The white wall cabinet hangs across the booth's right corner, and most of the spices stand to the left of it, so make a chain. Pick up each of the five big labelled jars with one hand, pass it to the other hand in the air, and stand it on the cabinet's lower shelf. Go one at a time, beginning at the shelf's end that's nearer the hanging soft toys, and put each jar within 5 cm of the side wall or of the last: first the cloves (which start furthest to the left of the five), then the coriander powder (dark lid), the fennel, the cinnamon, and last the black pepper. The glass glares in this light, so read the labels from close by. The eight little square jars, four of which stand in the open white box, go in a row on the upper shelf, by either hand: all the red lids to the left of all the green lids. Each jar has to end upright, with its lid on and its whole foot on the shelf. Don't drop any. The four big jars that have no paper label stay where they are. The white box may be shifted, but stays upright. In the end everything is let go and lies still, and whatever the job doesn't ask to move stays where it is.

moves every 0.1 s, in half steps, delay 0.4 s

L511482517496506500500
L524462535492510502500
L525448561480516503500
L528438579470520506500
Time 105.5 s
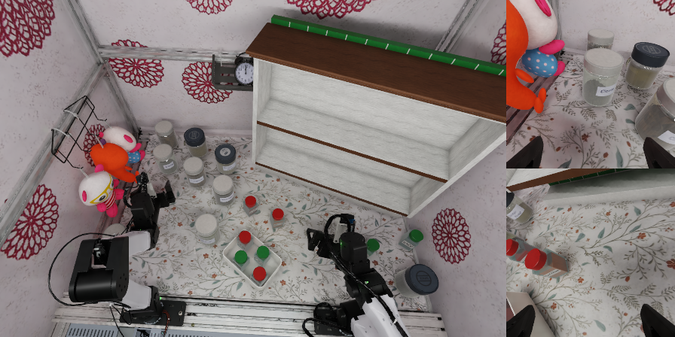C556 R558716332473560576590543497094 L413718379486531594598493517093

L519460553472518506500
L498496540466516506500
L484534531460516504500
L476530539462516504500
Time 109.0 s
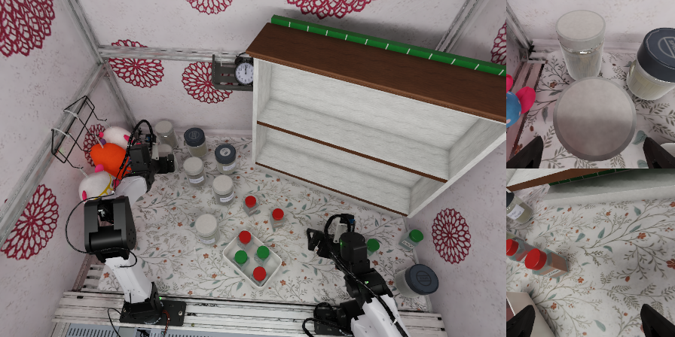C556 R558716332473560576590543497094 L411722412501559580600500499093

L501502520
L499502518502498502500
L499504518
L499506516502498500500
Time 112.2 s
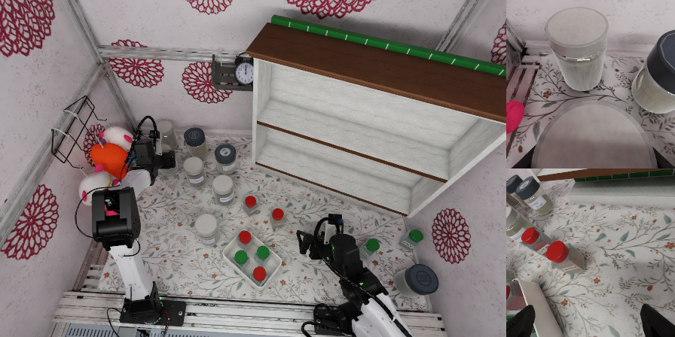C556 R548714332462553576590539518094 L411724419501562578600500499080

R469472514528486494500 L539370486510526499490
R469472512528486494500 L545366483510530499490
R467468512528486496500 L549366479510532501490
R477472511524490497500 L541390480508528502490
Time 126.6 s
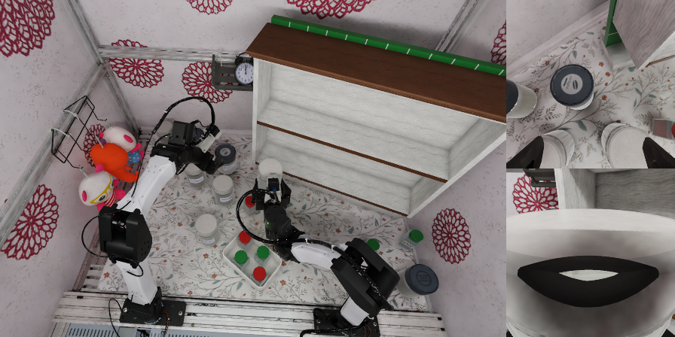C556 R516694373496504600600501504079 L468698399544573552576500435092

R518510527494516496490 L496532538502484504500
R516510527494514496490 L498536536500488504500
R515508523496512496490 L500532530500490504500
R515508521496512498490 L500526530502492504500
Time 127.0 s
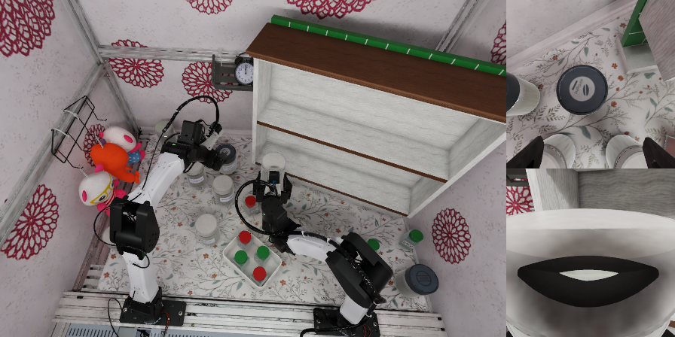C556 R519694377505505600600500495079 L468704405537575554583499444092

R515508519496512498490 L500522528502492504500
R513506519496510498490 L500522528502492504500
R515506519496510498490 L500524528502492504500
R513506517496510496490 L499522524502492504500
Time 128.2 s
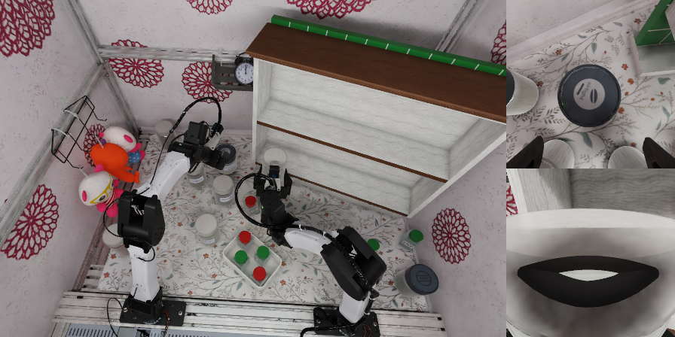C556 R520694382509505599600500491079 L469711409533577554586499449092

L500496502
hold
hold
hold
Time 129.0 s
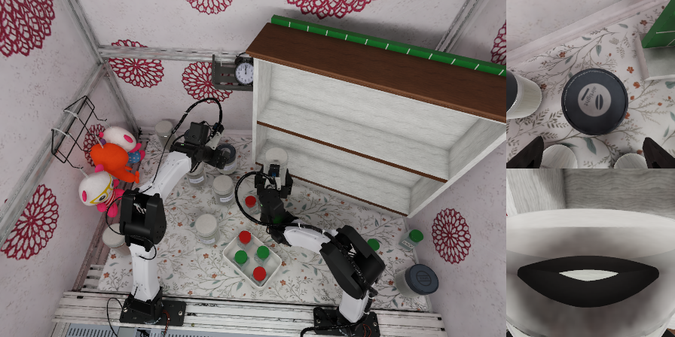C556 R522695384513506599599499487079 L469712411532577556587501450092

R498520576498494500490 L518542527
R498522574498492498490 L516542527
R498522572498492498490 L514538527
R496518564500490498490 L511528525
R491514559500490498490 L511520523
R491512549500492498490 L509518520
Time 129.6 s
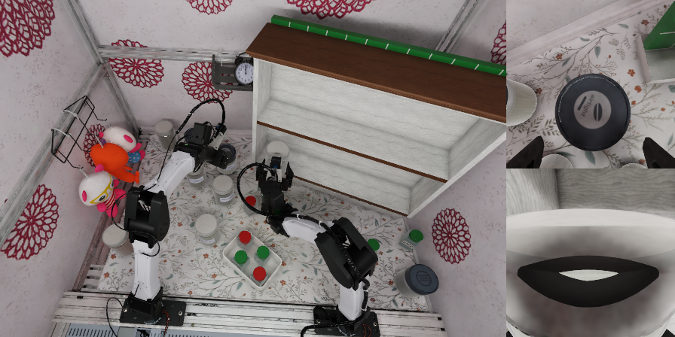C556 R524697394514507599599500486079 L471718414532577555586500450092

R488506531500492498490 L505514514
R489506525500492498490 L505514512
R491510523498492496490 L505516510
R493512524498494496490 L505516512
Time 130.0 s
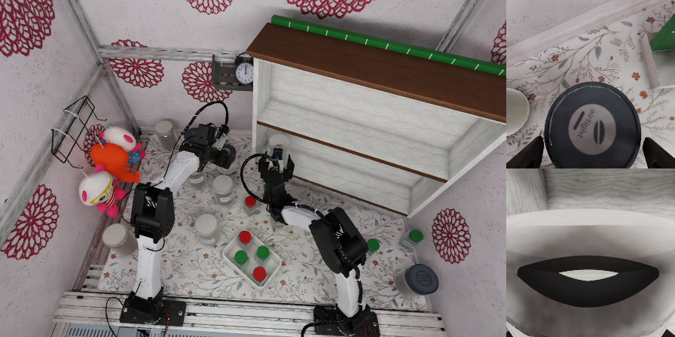C556 R526700405514507599599500486079 L473722418532577555587500450092

R493512522498494496490 L505516510
R493512518500494496490 L505516510
R493514514500494496490 L503516510
R495516510500496496490 L505516510
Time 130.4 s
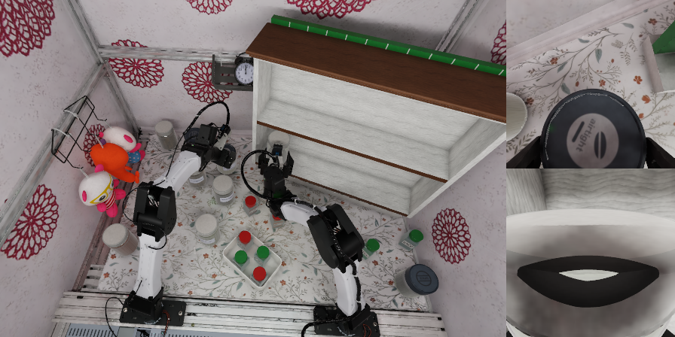C556 R526701408514507599599501486079 L474723419532577556587500450092

R496512508 L505516510
R494506504 L502512506
R494506504 L500510504
R494506504 L500506502
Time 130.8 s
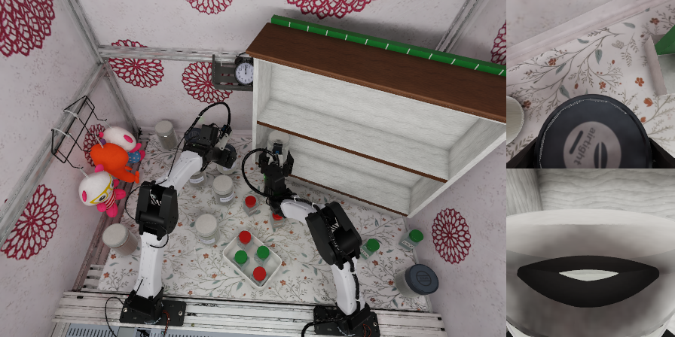C556 R526704410514508599599500486079 L474725420532577556587500450092

R494506504 L498506502
R494506504 L500506502
R494506502 L500506502
R494506502 L500506502
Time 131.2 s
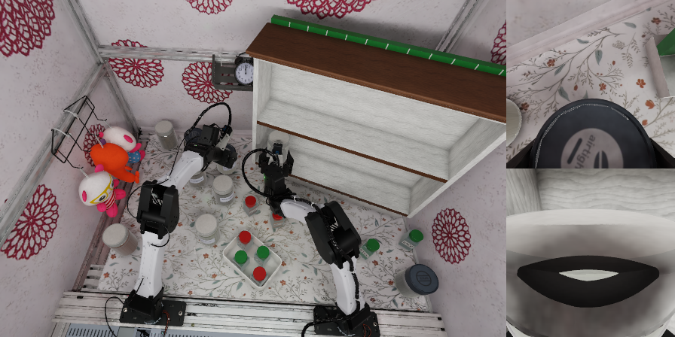C556 R526704410514508599599500486079 L475726421532577556587500450092

R496506500 L498506500
R496506500
R498506500
R498506498
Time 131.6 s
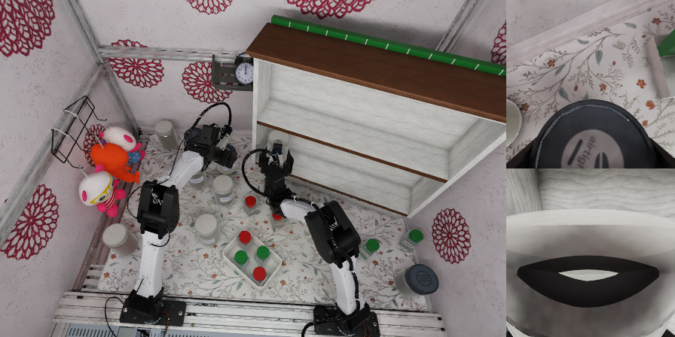C556 R526704411513507599599499487079 L475726421532577556587500450092

R498506498
R498506498
R498506500
R498506498
R498506498
R498506500
R498506500498500500515 L500502498500500500481
R498506500498500500515 L500502498500500500481
R500504498498500500512 L500502498500500500487
R500498498 L500502498500500500487
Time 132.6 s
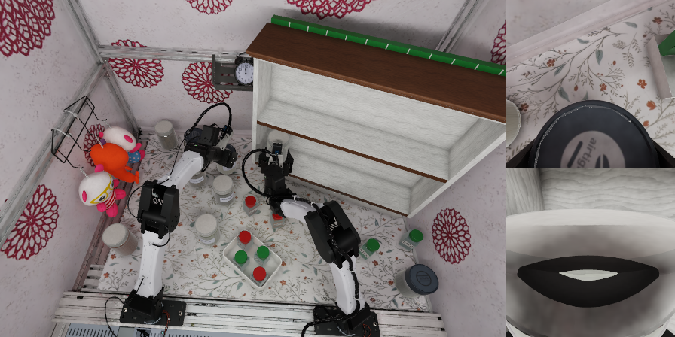C556 R526704411512507599599499488080 L475726421532577556587501450090

R502494498 L500502498500500500487
R502494498
R499500476500502500500
R495508452498504498500
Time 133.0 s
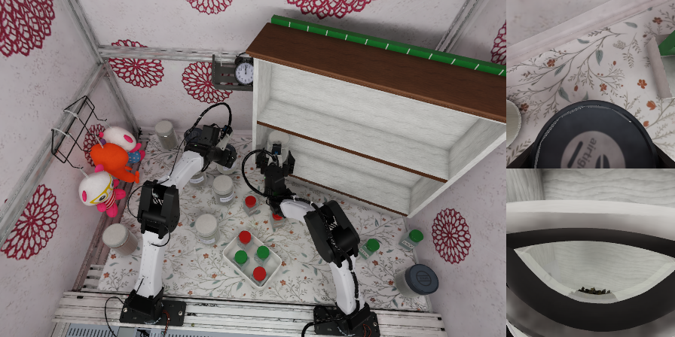C556 R525705411512508599599498488093 L475726421532577556587501450087

R498506430 L498478492498500500490
R495496414 L495454488496500500490
R497490408 L497426488
R503474412506506506500 L499400488
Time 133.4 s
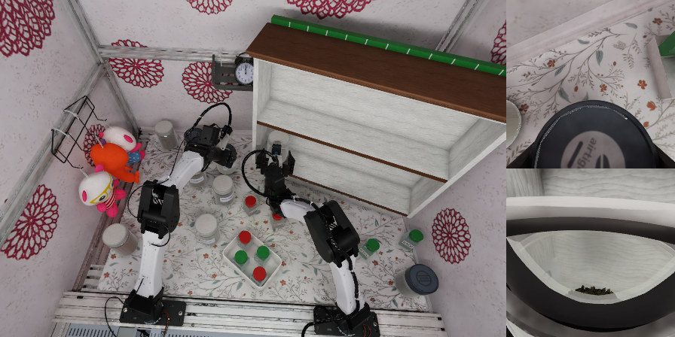C556 R525706410512508599599497488093 L475726421532576556587501450087

R507462413511498509500 L503378482502506498490
R507452415513490511500 L504372472504510494490
R508452431513488511500 L504392466504512494490
R507452438513484511500 L503378454506514494490
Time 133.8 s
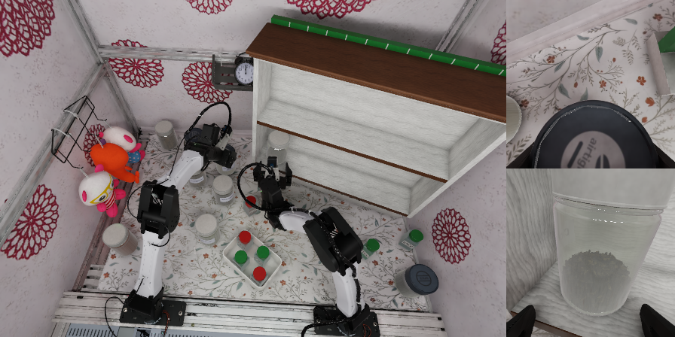C556 R522710396510513599599492490093 L474723420530579553587500450087

R504458436513480511500 L505352452512518493490
R501466452511484509500 L506360464516516493490
R499464448511482509500 L506354462516516493490
R496464466511486509500 L507380474516512493490
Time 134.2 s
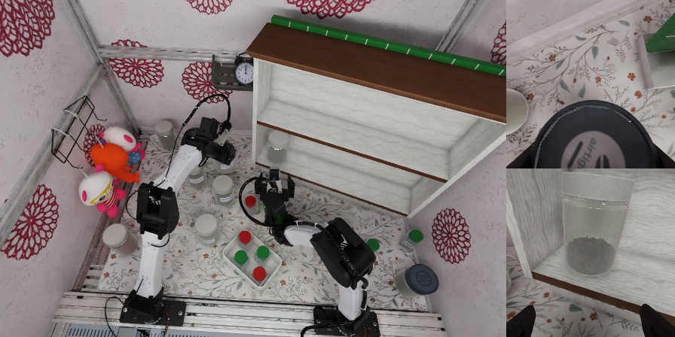C556 R523708384505512599600494496093 L474717416531582549586498449087

R501468452508482508500 L506380462514516493490
R503464446510478507500 L505372450512518493490
R506466432508474508500 L507356438514522493490
R501466450510480505500 L507366452516518493490
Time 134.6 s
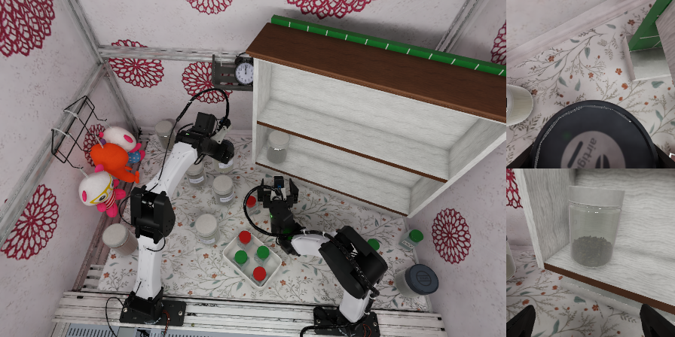C556 R524707376496511599600496504093 L474706411534581548583498445087

R494468470510486505500 L508386465516514493490
R496478466506484504500 L512392455514518493490
R503486448502480502500 L515394439512524493490
R508486433502476500500 L517380419512528493490
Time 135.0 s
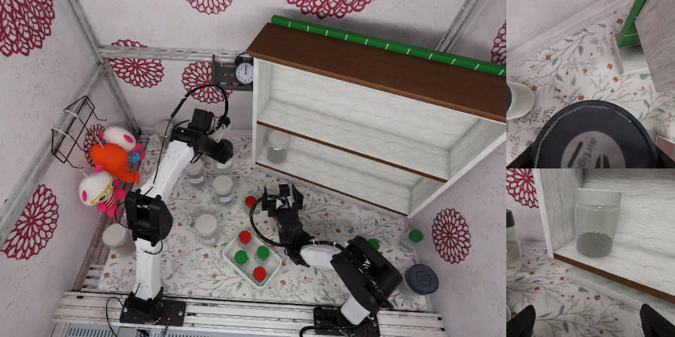C556 R526705368488510599599497513093 L474698406536581546580498441087

R503484450504480502500 L516382433514524491490
R505490454502480500500 L526402422512530491490
R511496451500478498500 L533428414508534494490
R519490443502476500500 L538452400502538496490
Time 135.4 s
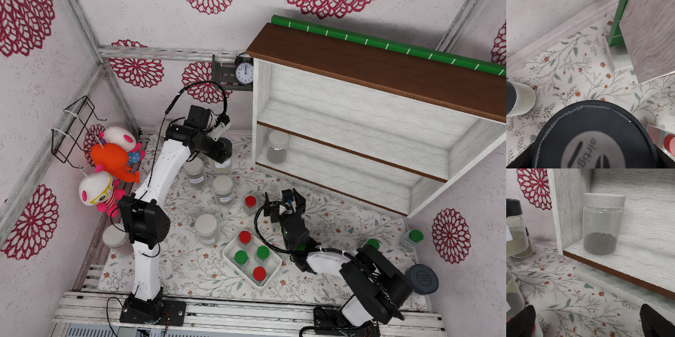C556 R527703362479509597598499522093 L474691399539581543576498435087

R516486435502472500500 L552462395504544494490
R514490433500470500500 L561464400510548491490
R509498441498472498500 L556460419513544489490
R501504444498470496500 L558458429517544487490
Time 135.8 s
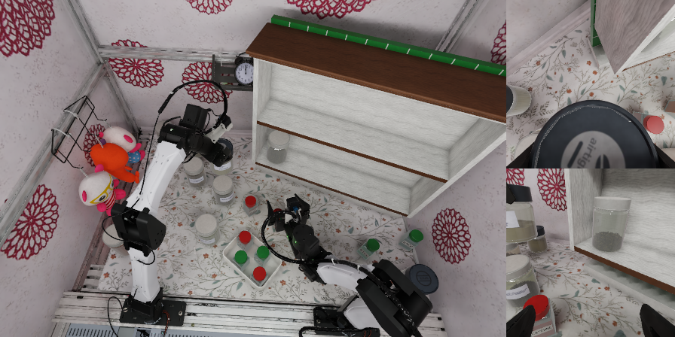C556 R528701354468508594595500532093 L477687389544582537567497426087

R495512446496468494500 L560458431517544485490
R495516448496470494500 L554460435515540485490
R485512453498468494500 L560460429513544485490
R475514455498466494500 L562460426513548485490
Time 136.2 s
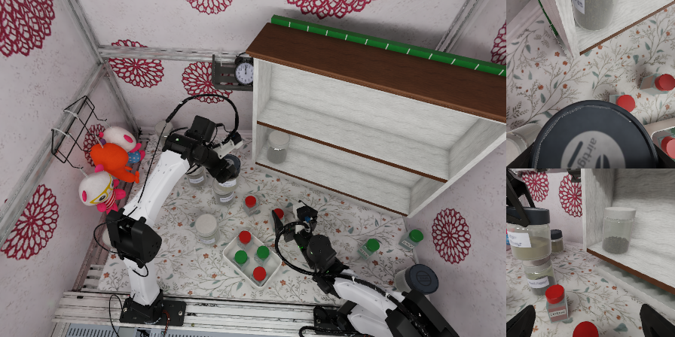C556 R529698346457506590590501543093 L484689378549583527554496416087

R478516463498472494500 L552458435513542485490
R468500474502474498500 L548462435509540485490
R465484484506478502500 L543464440507536486490
R461474492508480504500 L539466442505534488490
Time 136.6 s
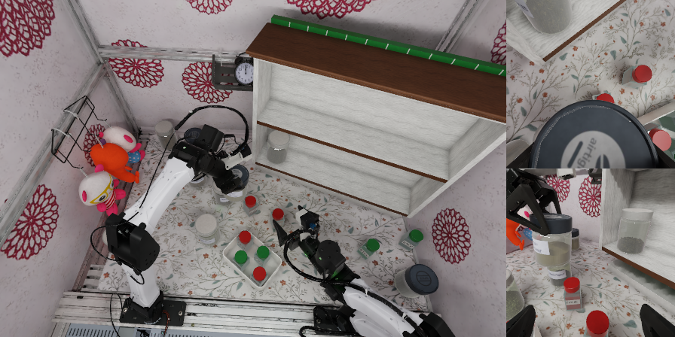C556 R527698339442507581581501558093 L493692367555582517535496407087

R464456496512482507500 L533466446503532488490
R472444496517486509500 L525462454503526488490
R478458497514490507500 L522458459503522488490
R482474499510492505500 L520456463505520488490
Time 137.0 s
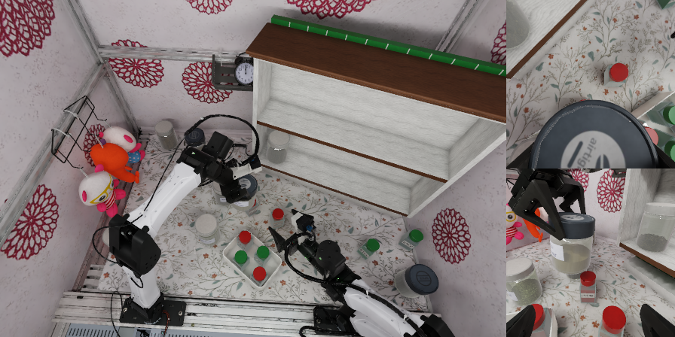C556 R524700337435511576576501565093 L498694361557582510523496403087

R484486503508494504500 L520454465505520488490
R484484503508494504500 L520452465505520488490
R484480503510496503500 L520450467505520486490
R484476505510496505500 L520448469505518486490
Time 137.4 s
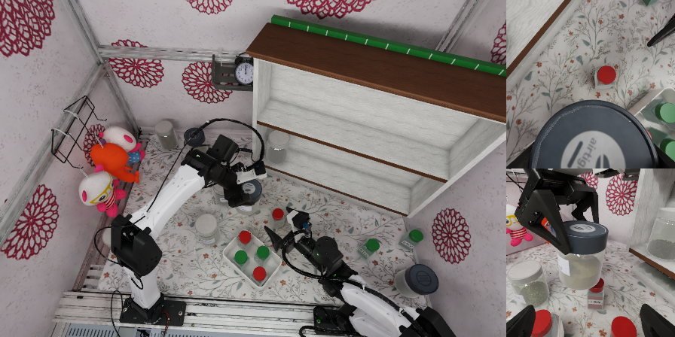C556 R520698338432509572573501569093 L501694358558581506515497401087

R486476505510496505500 L520446471505518486490
R490472503510498505500 L517446475505514486490
R494468500510498505500 L513446477505512486490
R496466498512498505500 L511448481505510488490
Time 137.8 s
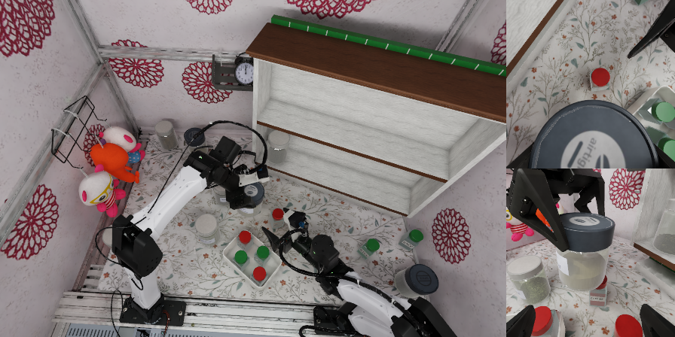C556 R518701338431511571572502570093 L503694356559581504509498400087

R496468498512498505500 L509448481505510488490
R496470498510498505500 L509448481503510488490
R498474498510498505500 L509448483503510488490
R498480498506498504500 L509452483503508488490
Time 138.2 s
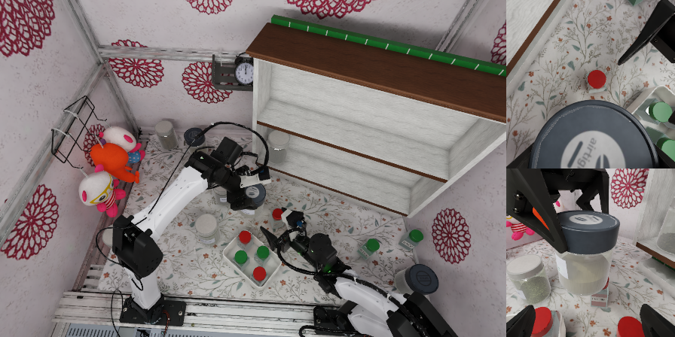C556 R518702339430512571571502570093 L503694355559580503507498400087

R498486498 L505468486502506492490
R500492498 L501482488
L500492494
R500504500
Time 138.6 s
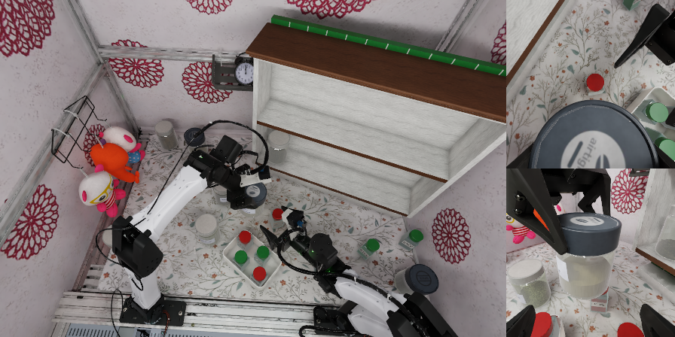C556 R517699339430508571571500571093 L505690354562578502504500400087

R500508500
R500508500
R500508500
R500508500
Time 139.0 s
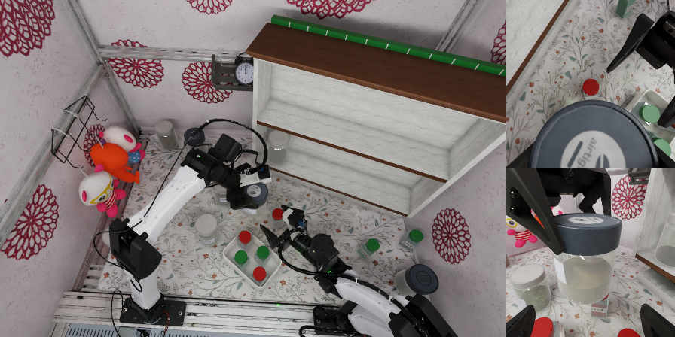C556 R517697339429506570571500571093 L505688353564577501502499400087

R500508500
R500506500
R500506500
R493508514498504498500
R485508527498506498500
R466504542
R459490550504506504500
R461482546508504506500
R470478542508506508500
R478476535508506508500
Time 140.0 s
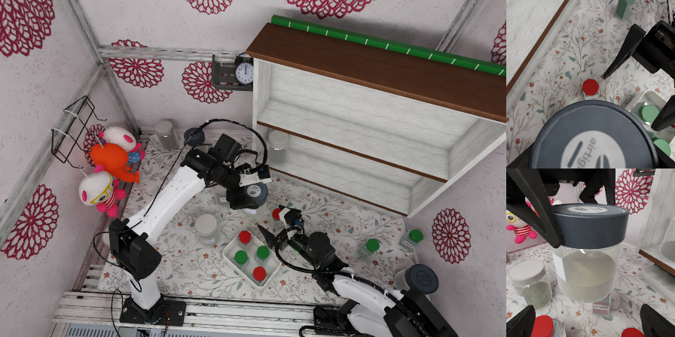C556 R514701341429511570570501571093 L505687353564577501502499400087

R480478531508504506500
R483482527506504506500
R487486523506504504500
R493488516504504504500
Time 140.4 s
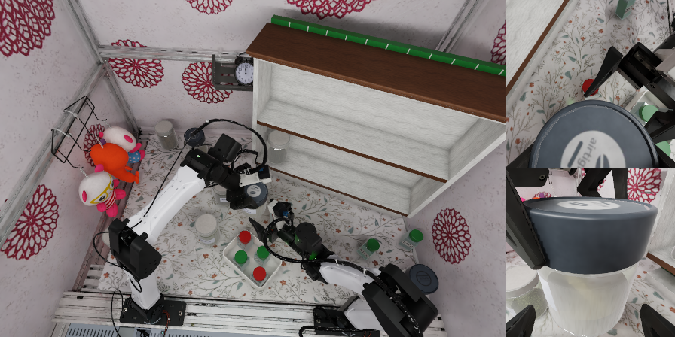C556 R507701348429510570570500571093 L505687353564577501502499400087

R493488514504504504500
R493488514504504504500
R489490515504502504500
R489492517
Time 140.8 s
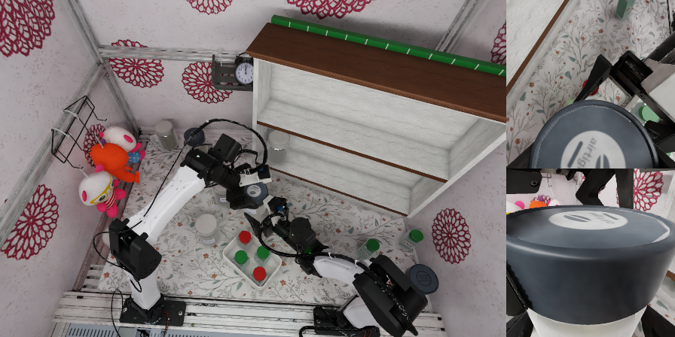C556 R504700351429510570570500571093 L505687353564577501502499400087

R493490512
R496490508
R500488506504502504500
R502488506504502504500
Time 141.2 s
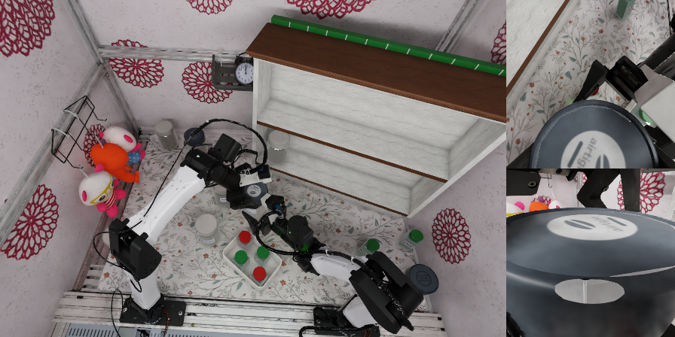C556 R502701352429509569570500572093 L505687353564577501502499400087

R502490506
R502490506
R502492506
R502494506
R502496504
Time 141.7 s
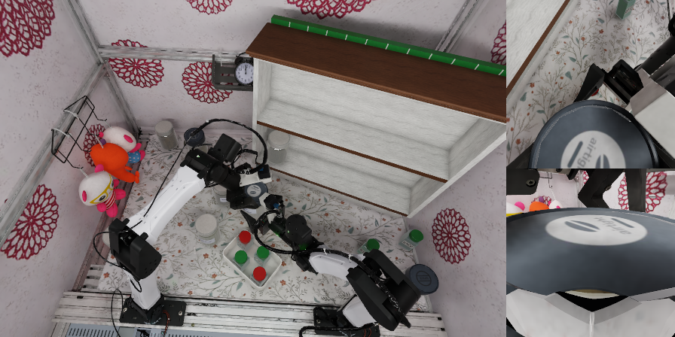C556 R502700352428508569570500572093 L505687353564577501502500400087

hold
hold
hold
hold
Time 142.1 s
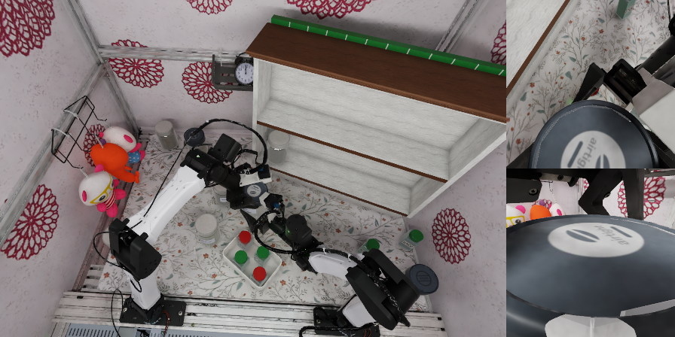C556 R501699353428507569569500572093 L505687353564577501502500400087

R500502500500502500481
R500502500500502500481
R500502500500500500489
R502502502500500500489
R502502500500500500489
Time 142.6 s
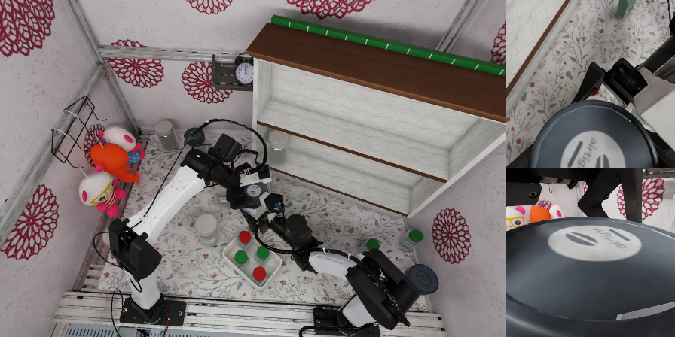C556 R502699353429507570570500571086 L505687353564577501502500400087

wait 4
L500500500500500498514
L500500500500500500506
L502500500500500500505
L500504498
R500494498 L498506498
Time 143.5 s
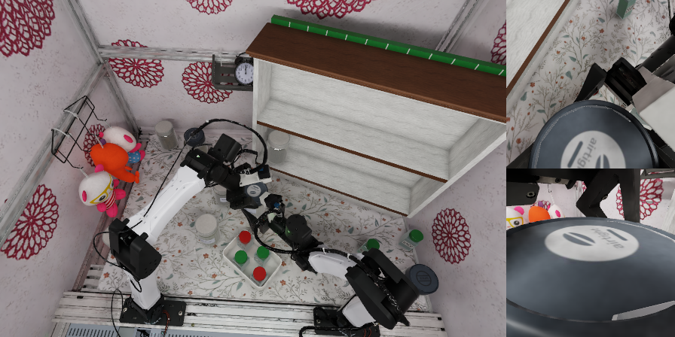C556 R502699353429507570570500571086 L505687353564577502502500400090

R500492498 L498506498
R500492498 L478490501498498500500
R500492500 L458474504500496500500
R500492500 L442460499
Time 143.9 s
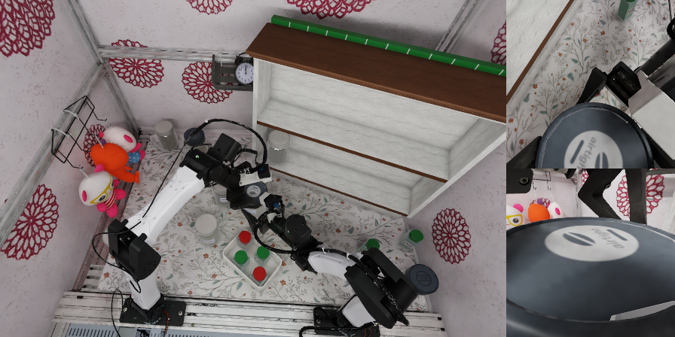C556 R502700353429508570570500571086 L505686353564576502502501400092

R500492500 L430444496
R522506499500506500490 L421454484500494500500
R546520499498512498490 L414472473494490500500
R554522499496516496490 L426494462490492501500
R567506508502524500490 L426500460490488501500
R569490514506530504490 L426498466492486498500
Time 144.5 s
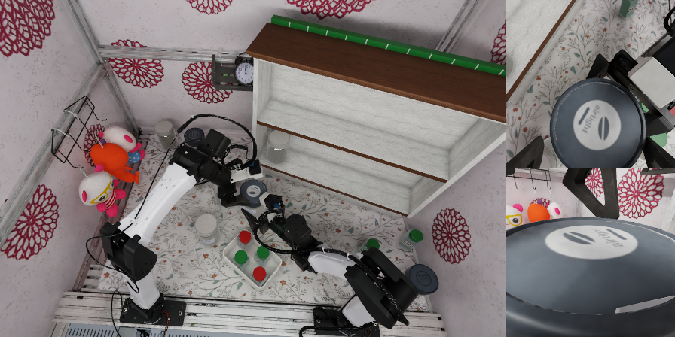C556 R503702352429509570570500571086 L494680354565576506507502400092

R573490514506532504490 L424492468494482496500
R577488514506538504490 L420494466500478494500
R581482511508542504490 L422504462502474492500
R571478510508538506490 L434510470502476492500
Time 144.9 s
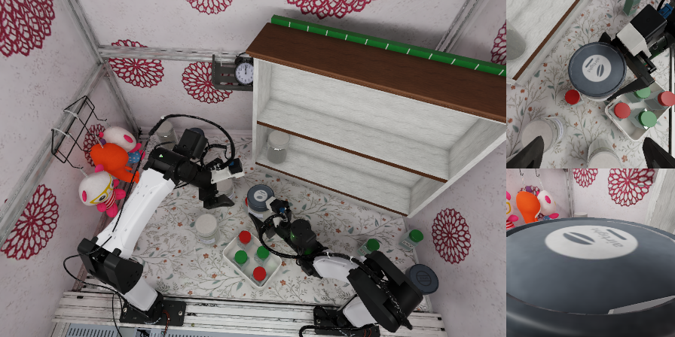C556 R511707352435513575576500565086 L483678350564576509514500401092

R562478507506538504490 L445524477504472492500
R554478503504536504490 L451538481502470494500
R548482499502536504490 L451552479500468496500
R549472509502538504490 L453552481502466496500
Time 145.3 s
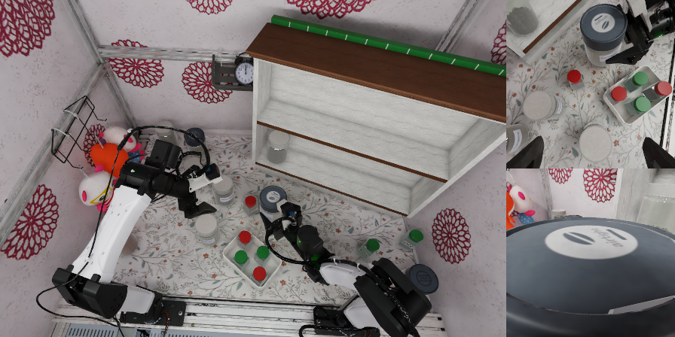C556 R522707352451513586587498550086 L468677342564574521529502404092

R549462519504542506490 L455558481504462496500
R547456525504540506490 L461556486502464498500
R552458535504542506490 L461560488504462496500
R560466543502546504490 L462564494504458496500
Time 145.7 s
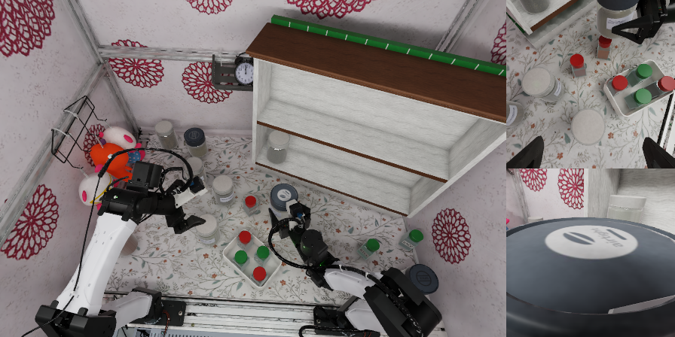C556 R528704352463509592593498537086 L461684336563572529541501409092

R558480541500542502490 L464562496502462498500
R557486545498542502490 L474560501504464498500
R553490547496538500490 L483554511504466498500
R547488545498534500490 L486558509504470498500
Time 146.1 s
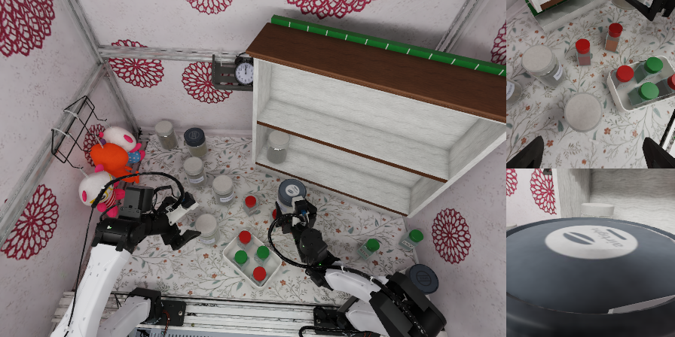C556 R534699356480507598598498520086 L456694330559570540555501416092

R538486538498530502490 L489544511502474498500
R530492534498522502490 L491530521504478498500
R522496533498518502490 L495522526504482498500
R520498533500514502490 L498522528502484500500
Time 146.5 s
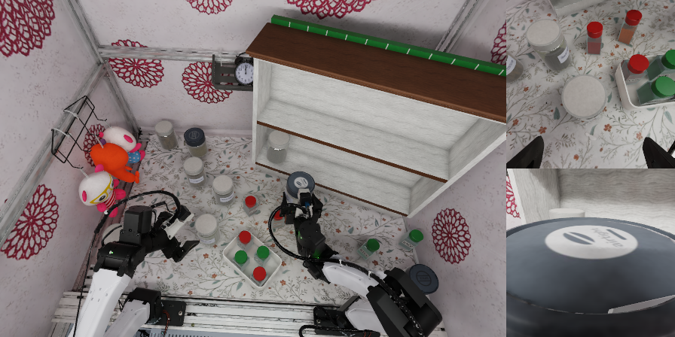C556 R542697363500506600600498501086 L453705326554568549567501426092

R516498529500512502490 L499520524502486500500
R514492527502510502490 L499516524502488500500
R512486527504508504490 L497518522502488500500
R510482528504508504490 L497518522500488500500
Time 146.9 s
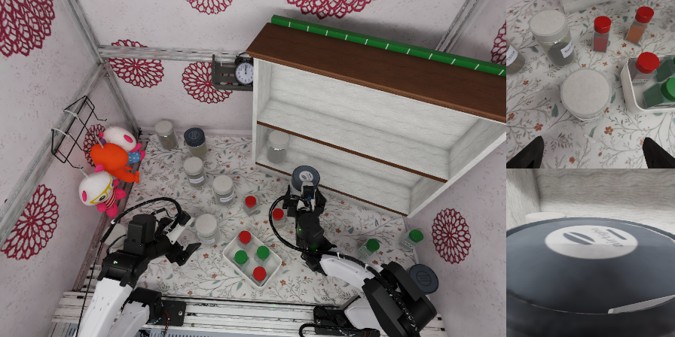C556 R545697366506507600600498494086 L453708327552567553571501429092

R509484526504508504490 L497518518500490502500
R505484520504506504490 L497514516500490502500
R505486514504504504490 L495510514500492502500
R505486512504504504490 L493510512500492502500
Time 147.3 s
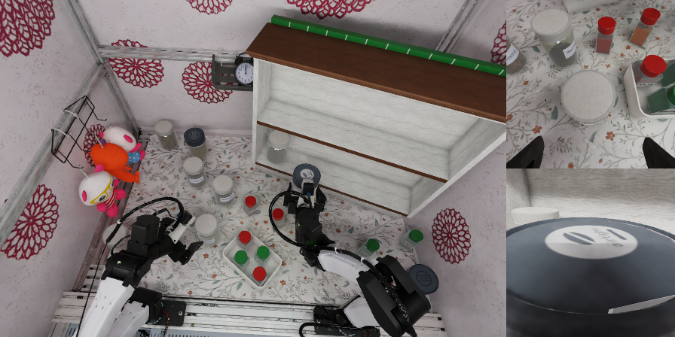C556 R546698369509508599600497491086 L454710329551566555573501431092

R505486510504504504490 L493510512500494502500
R505486510504504504490 L493510510500494502500
R505486510504504504490 L494508508
R505486510504504504490 L496504506
